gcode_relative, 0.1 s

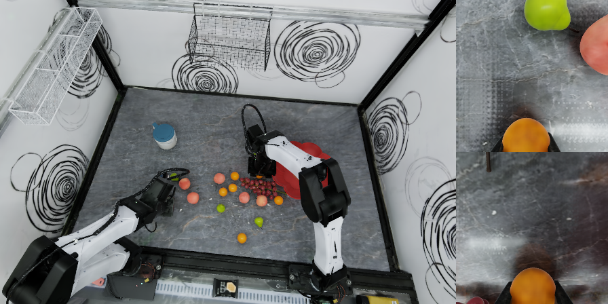R 346 -102 20, -4 -2 -100, -1 -100 2, 29. L 204 243 18, 40 2 -92, 0 -100 -2, 30. Camera -38 4 896, 48 3 -88, 9 -100 2

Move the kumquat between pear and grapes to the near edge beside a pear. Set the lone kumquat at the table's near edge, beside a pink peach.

T1 G91 G1 X0.2 Y0.1 Z6.0 A0.1 B0.2 C0.0 S14.9
T2 G91 G1 X-1.3 Y-0.4 Z6.0 A0.1 B0.1 C-0.4 S15.5
